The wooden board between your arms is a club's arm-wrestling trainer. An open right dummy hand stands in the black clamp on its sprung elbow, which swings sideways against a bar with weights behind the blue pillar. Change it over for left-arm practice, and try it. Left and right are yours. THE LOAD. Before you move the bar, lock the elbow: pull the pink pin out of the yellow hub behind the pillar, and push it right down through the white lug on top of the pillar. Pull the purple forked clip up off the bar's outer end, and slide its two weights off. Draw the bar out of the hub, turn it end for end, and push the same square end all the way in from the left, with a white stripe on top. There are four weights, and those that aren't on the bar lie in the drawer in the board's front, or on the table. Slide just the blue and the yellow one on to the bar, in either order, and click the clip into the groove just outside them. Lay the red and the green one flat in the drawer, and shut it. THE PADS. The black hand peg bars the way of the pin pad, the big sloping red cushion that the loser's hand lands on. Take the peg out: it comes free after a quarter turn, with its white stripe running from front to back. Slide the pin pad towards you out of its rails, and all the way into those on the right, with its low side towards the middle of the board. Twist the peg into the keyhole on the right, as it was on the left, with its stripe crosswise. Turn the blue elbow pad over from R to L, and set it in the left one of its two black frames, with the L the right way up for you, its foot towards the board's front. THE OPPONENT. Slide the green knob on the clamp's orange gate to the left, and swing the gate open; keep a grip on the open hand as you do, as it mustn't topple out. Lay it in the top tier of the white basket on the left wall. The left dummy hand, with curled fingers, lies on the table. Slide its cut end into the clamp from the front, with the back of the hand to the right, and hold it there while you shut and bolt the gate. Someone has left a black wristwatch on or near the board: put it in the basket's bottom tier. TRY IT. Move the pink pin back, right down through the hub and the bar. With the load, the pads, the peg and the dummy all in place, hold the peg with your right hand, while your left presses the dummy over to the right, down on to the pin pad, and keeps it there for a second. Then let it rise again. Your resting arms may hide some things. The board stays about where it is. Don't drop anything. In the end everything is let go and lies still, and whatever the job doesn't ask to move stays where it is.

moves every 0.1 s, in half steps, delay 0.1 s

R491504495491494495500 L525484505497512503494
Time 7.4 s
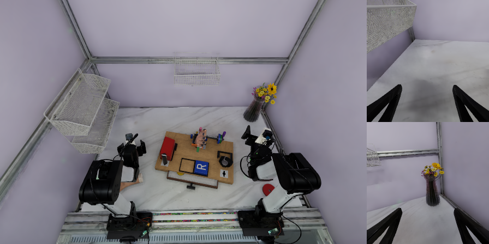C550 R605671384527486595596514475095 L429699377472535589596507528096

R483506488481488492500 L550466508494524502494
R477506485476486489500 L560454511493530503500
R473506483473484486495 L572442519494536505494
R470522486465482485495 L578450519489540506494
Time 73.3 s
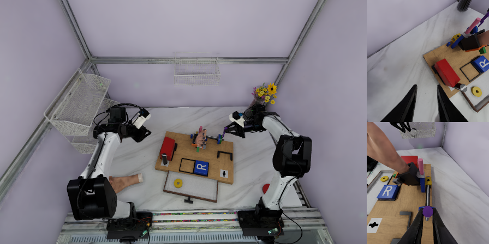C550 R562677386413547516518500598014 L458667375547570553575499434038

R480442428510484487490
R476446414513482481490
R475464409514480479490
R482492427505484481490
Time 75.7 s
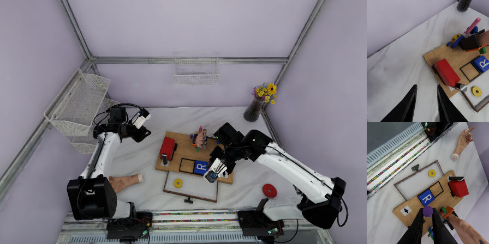C550 R530663322456590499428465560014 L458667375547570553575499434038

R461552516539472463490
R461554524541472464490
R457556530541470464490
R457562535542468466490
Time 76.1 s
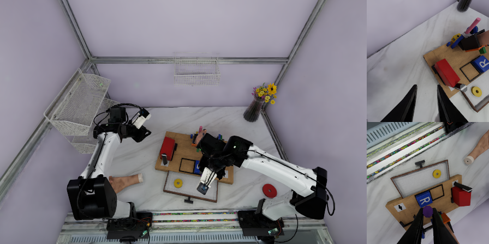C550 R524671320471596505414472542014 L458667375547570553575499434038

R455564539542466466490
R454570548542466466490
R453572553540466467490
R467554548534474475490
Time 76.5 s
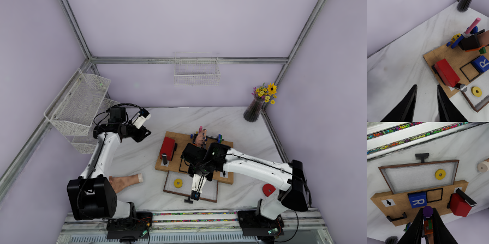C550 R518680322483598513405480524014 L458667375547570553575499434038

R469554551532474479490
R470556555532474479490
R467568561531474478490
R477558547524480478490
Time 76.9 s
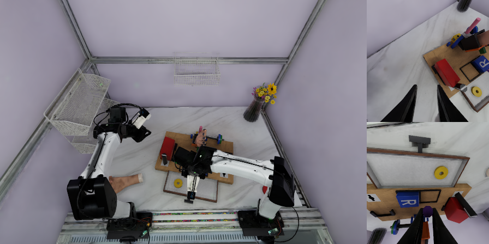C550 R512690328490597523401488508014 L458667375547570553575499434038

R483552539522484482490
R488544536520486486490
R489548534520488486490
R496556529516490485490
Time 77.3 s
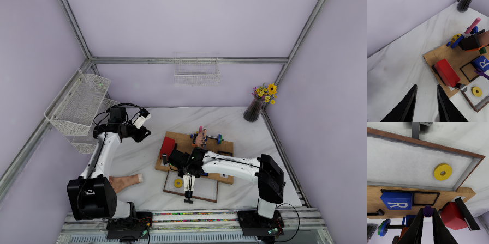C550 R508696333492595529400491500014 L458667375547570553575499434038

R502556524515492483490
R506546521512494483490
R508540516511496486490
R511540514510498487490
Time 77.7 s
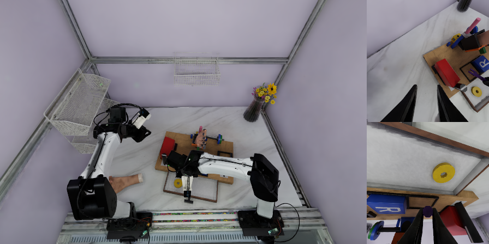C550 R506700334492595531400493496014 L458667375547570553575499434038

R513542510510498487490
R515546509509498485490
R515546509509498485490
R513542510509500485490
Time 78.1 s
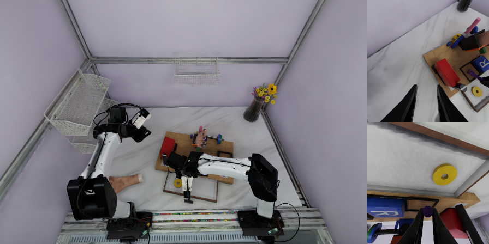C550 R506703335492594532400493495014 L458667375547570553575499434038

R515534509507500487490
R515530509507500487490
R518526509507500487490
R516526507507500487490
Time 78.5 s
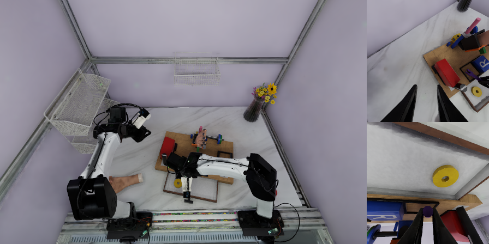C550 R506704335492594532400493495014 L458667375547570553575499434038

R516526507507500487490
R515524506506500488490
R512516506505500491490
R507504505503498495490
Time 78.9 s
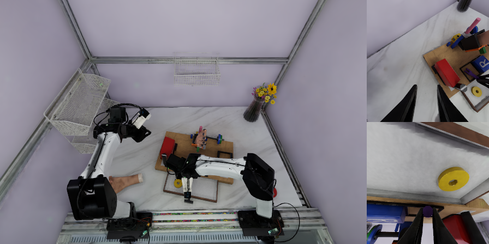C550 R507707336496594534400498496014 L458667375547570553575499434038

hold
hold
hold
hold
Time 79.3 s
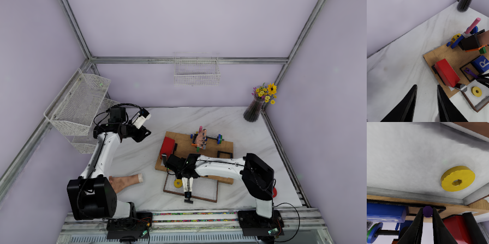C550 R508708337498594535400499495014 L458667375547570553575499434038

R500502497500500500514
R500502497500500500514
R500502497500500500512
hold
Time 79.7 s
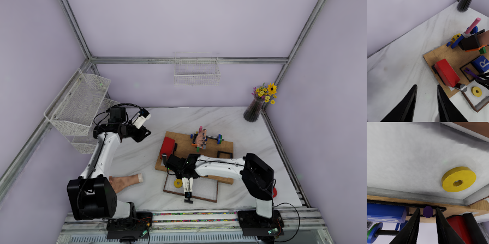C550 R508708336498594535400500495027 L458667375547570553575499434038

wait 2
R506458482498504501500
R515416465498508504500
R545394453493522511500
R567376453491536520500
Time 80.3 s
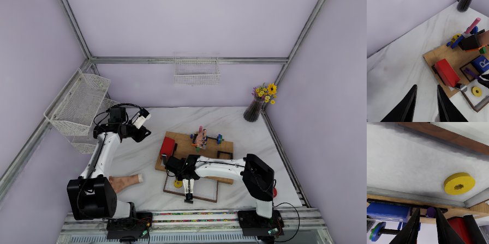C550 R510706333501594534400502496027 L458667375547570553575499434038

R589384454486546524505
R604410447481550521505
R603440450476550515505
R597454455474550513500
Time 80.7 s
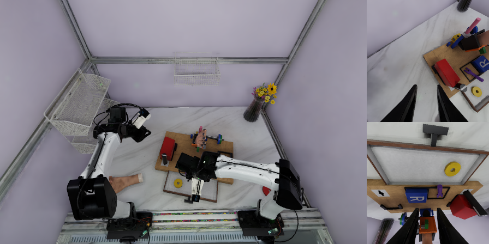C550 R519689327495594533401491511032 L458667375547570553575499434038

R573464464480542511500
R572466462480542514500
R575464459479546515500
R562472468482538512500
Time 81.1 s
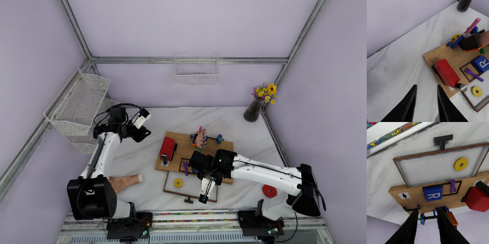C550 R533683322497597525407488534034 L458667375547570553575499434038

R560470466480540514500
R562472462477542513500
R570474459476550515505
R571470458474552516505
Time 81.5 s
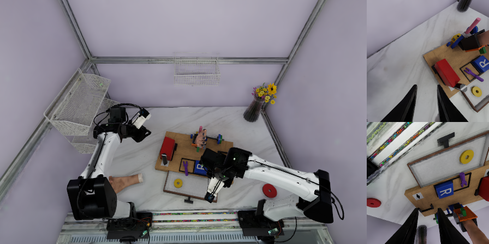C550 R542679319496598518416487553035 L458667375547570553575499434038

R566472457474552516500
R561476458471554516500
R553480457471554516500
R547482459473552517500
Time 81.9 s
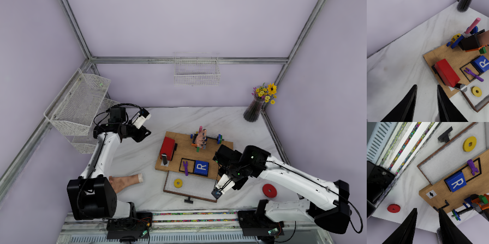C550 R552675315494599511433488574038 L458667375547570553575499434038

R540480460473552517500
R534480462472552520500
R525480464472552520505
R521480465474552521505
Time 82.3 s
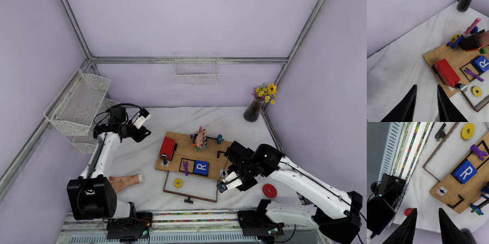C550 R559673312489599503456492589039 L458667375547570553575499434038

R516480469474550521500
R513480471475552523500
R507480477476550525500
R502478480476550525500
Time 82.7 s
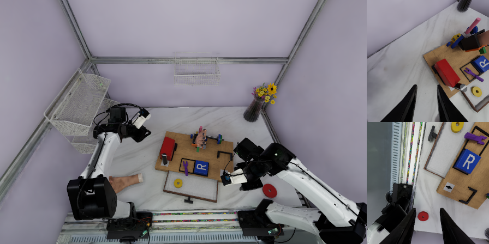C550 R563671310482598497481499598043 L458667375547570553575499434038

R497476484477550526500
R493476488479550528500
R491474492480550529505
R488474494480550529505
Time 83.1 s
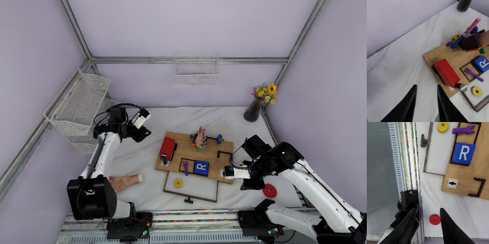C550 R564669310472596495506507600044 L458667375547570553575499434038

R487474497479550528500
R486474499479548528500
R486474501479548528500
R487474503479550528500
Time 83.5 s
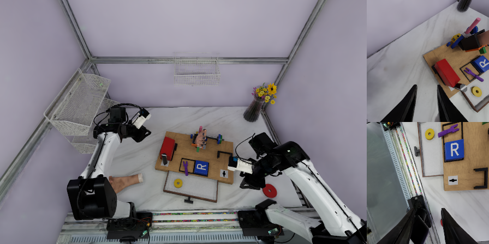C550 R565668311464593495528516595047 L458667375547570553575499434038

R485474504479550528500
R485474507477550526500
R486474509477548526505
R487474513477548526505
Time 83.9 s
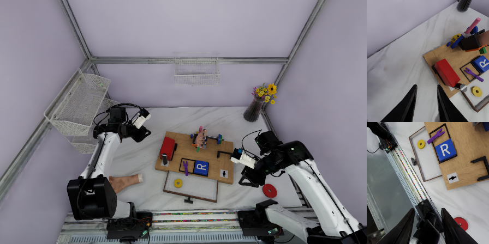C550 R565666314454589497551529581048 L458667375547570553575499434038

R487476519477548526500
R486476521479548528500
R487476529479550528500
R489478534480550529500
